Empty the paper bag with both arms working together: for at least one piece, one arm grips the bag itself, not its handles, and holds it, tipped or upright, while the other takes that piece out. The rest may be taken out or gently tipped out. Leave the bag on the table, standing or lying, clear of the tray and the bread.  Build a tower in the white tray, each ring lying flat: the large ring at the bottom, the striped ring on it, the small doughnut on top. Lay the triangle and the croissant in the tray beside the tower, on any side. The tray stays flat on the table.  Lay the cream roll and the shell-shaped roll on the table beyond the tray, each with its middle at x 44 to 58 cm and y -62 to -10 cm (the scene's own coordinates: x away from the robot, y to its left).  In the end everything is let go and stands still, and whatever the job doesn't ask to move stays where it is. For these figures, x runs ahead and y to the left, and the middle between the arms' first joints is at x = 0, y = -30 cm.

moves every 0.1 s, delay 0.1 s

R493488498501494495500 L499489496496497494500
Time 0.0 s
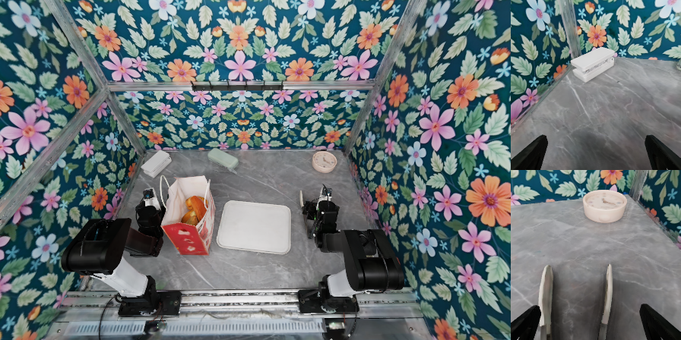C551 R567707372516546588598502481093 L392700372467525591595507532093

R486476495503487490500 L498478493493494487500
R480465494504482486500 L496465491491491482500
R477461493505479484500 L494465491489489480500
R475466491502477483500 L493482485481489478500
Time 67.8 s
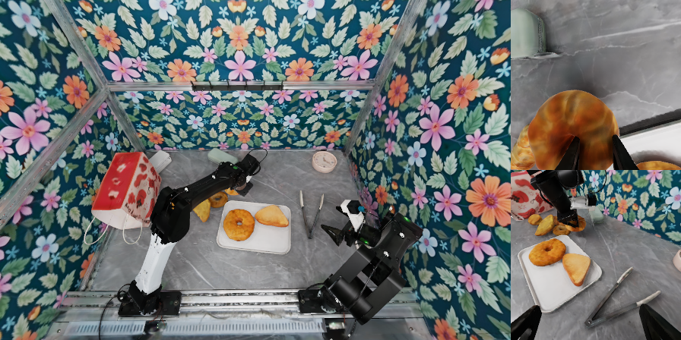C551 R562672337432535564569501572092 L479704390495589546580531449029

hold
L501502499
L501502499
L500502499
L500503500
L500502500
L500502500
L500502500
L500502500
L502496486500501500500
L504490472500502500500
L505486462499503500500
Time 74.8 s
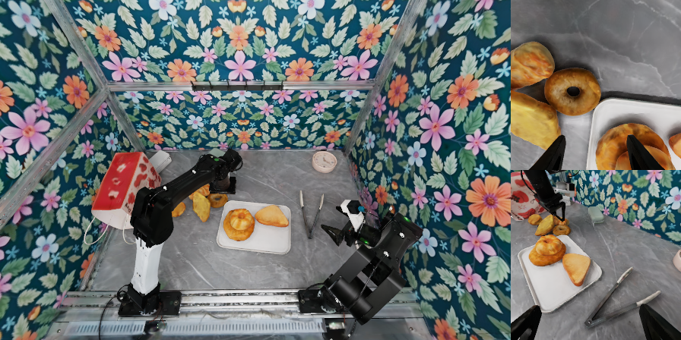C551 R562672337432535564569501572092 L463700381496597524600503505058

L494527504490489496495
L497526501491491496495
L498524499492493496500
L498522500493494496500
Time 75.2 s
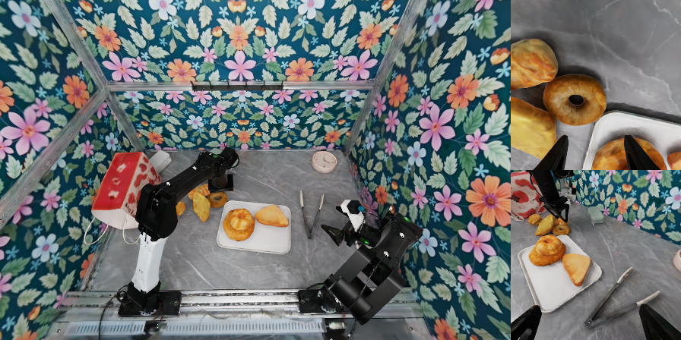C551 R562672337432535564569501572092 L461704383496598519599501515053

L498521501493494496500
L499521502494494497500
L499522503494495497500
L500520501494496497500
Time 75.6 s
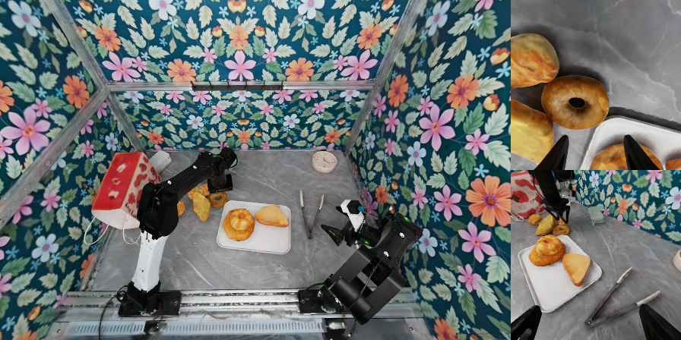C551 R562672337432535564569501572092 L460706384497599516598500521053

L500517500495497497500
L501514499495498497500
L501513499496499498500
L501513499496500498500
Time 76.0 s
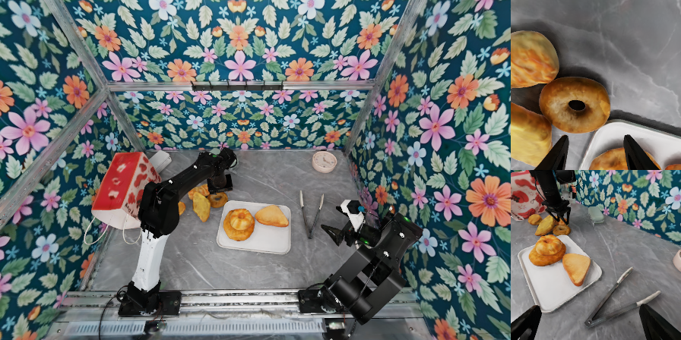C551 R562672337432535564569501572092 L460707384498599515597499523053

L501513499496500498500
L501512499496500499500
L501508499
L501503500
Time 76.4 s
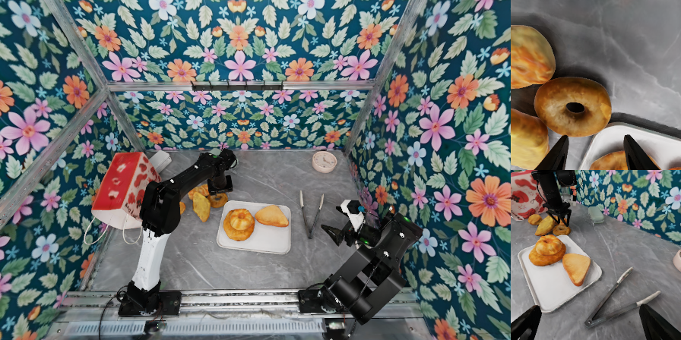C551 R562672337432535564569501572092 L460711384499599511597499523053

hold
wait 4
L499509502
L499520503
L498526503
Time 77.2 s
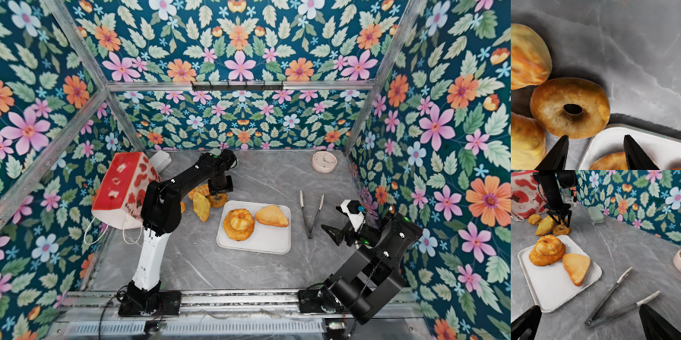C551 R562672337432535564569501572092 L460711385500599512597497523053

L498531501
L497531499
L498529500
L498521499
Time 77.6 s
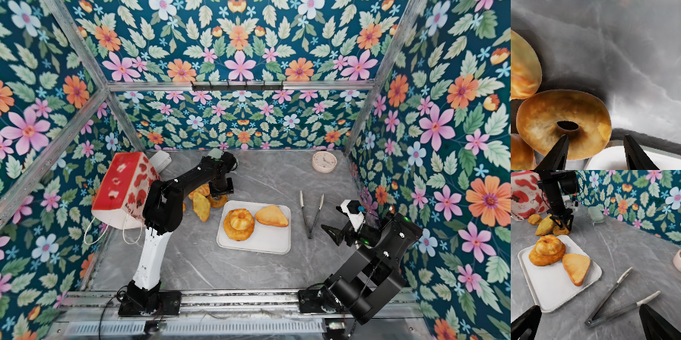C551 R562672337432535564569501572092 L460718386500599512597498524053

L498515499
L497511497499501501495
L497509496499501501495
L497509495499501501490
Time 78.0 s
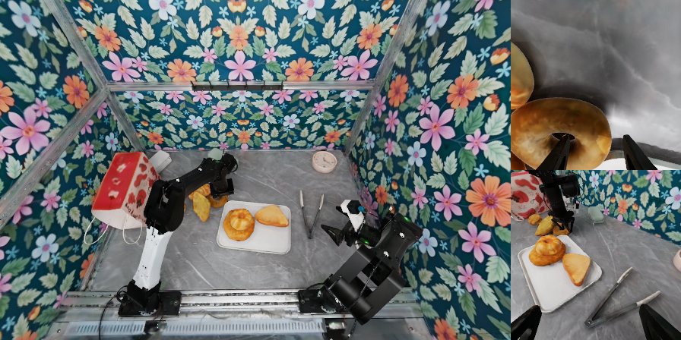C551 R562672337432535564569501572092 L460720387500599513597497524048

L497509495498501501490
L497506496499501501490
L499503498500500501490
L499502498500500500490
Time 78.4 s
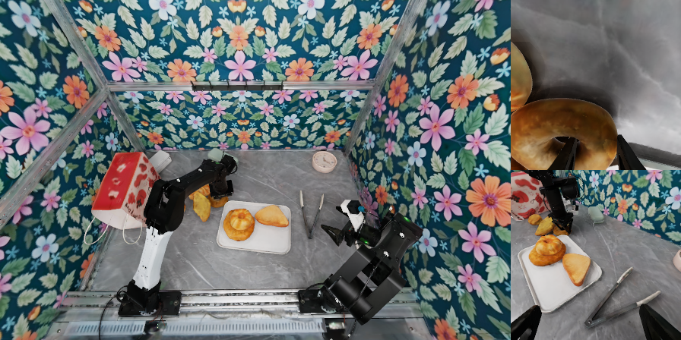C551 R562672337432535564569501572092 L460722386500599512597498523034

L500500498500500500490
L499499498499500501490
L499499498499500501495
L499499498499500500495
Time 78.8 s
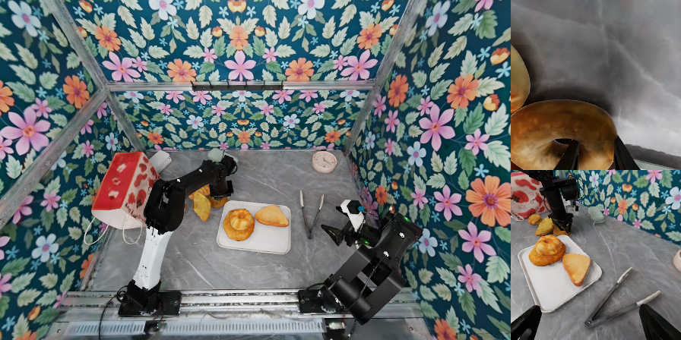C551 R562672337432535564569501572092 L460722386500599512597497523031

L504485500500500500495
L508471501500500500505
L512457502
L514449505
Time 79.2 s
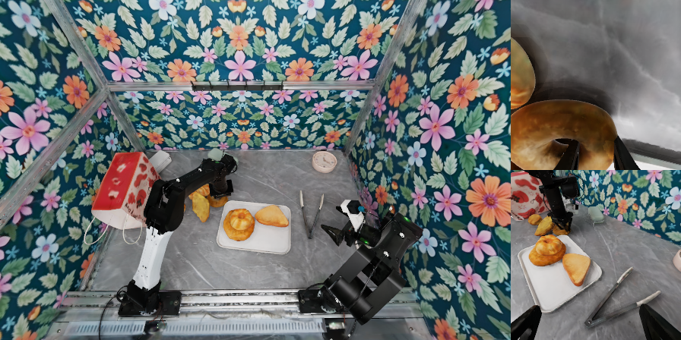C551 R562672337432535564569501572092 L460716387500599513597497524031

L516451501
L514458496497499502500
L508477491495499503500
L501492489495499503500
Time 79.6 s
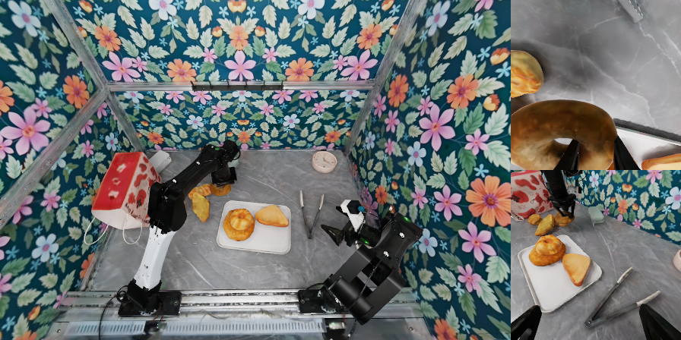C551 R562672337432535564569501572092 L466700391502599517597494522031

L496501488495498503500
L498502493497498502500
L500501496
L500501498
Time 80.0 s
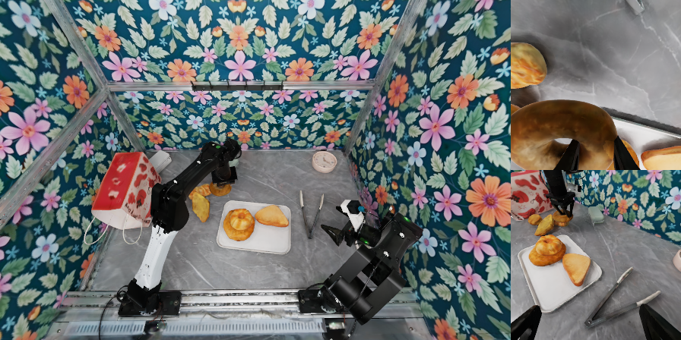C551 R562672337432535564569501572092 L465700388500599513597497523031

hold
hold
L502500501
L502499501
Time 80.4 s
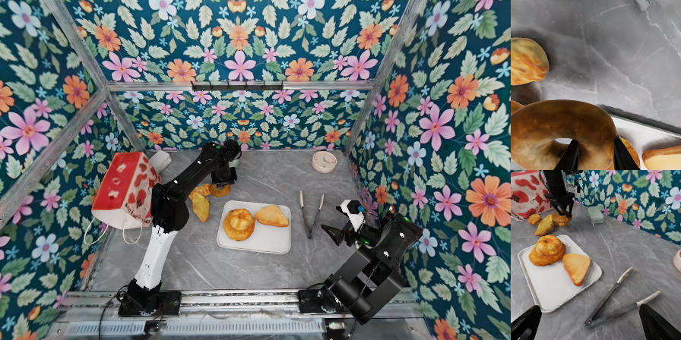C551 R562672337432535564569501572092 L465701387499599512597498524030

L502498502
L501497502
L501497502
hold
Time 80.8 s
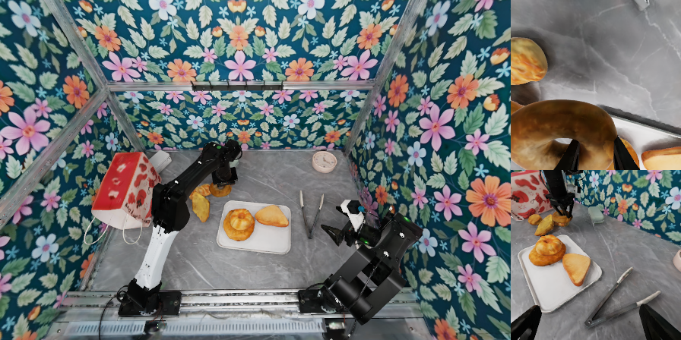C551 R562672337432535564569501572092 L465701388499599512597498524030

hold
hold
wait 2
L510489485499507500500
L520477470499513500500
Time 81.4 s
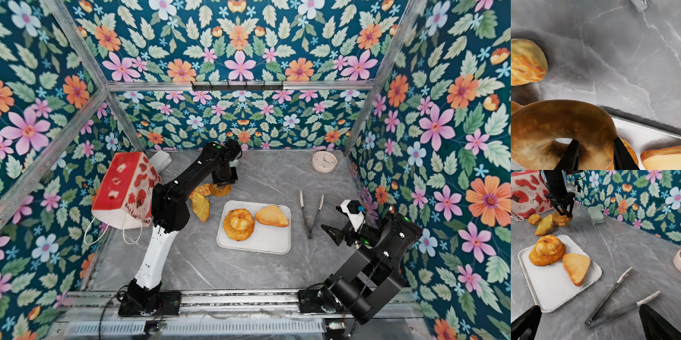C551 R562672337432535564569501572092 L466701388499599512597498524030

L526473459500517500500
L527469455501519499500
L521466460502517498500
L519471466503515497500
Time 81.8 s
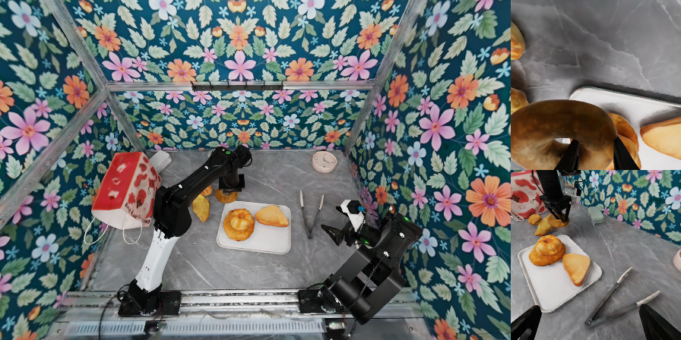C551 R562672337432535564569501572092 L476697375500599510600500506030

L518482465502515498500
L519490462501515499500
L523492463502516498500
L525490465503516496500
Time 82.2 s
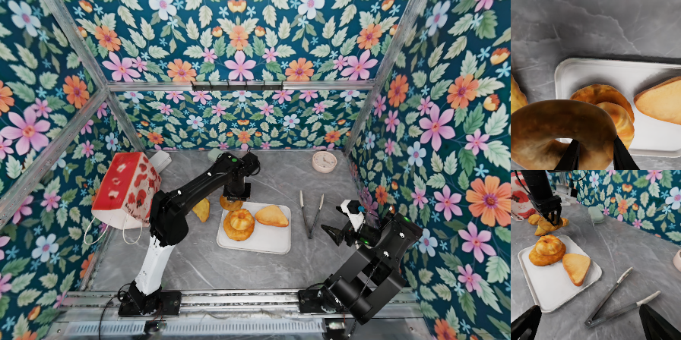C551 R562672337432535564569501572092 L482696363499600508600502492030

L523489468503515495500
L517491476503511495500
L512495483503508495500
L506500492503505495500
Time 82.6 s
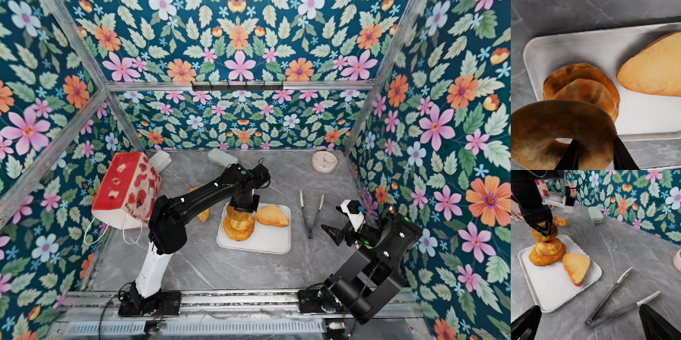C551 R562672337432535564569501572092 L488697353500600508598502480030

L503503497503503495500
L503503500503502495500
L503502501503502495500
L503497501503502495500
